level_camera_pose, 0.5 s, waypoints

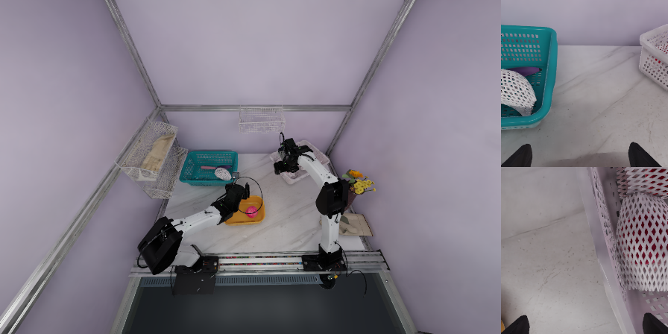R 197 734 583, -14 94 30, 96 5 28, 88. L -55 715 473, 12 40 91, 99 -9 -10, 78. Camera 891, 0 77 64, 100 0 0
R549684396486594530596505528088 L486679368512540591599491490078

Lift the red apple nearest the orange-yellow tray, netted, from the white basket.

R568684415485592535598509519088 L506681347545516588589496455083
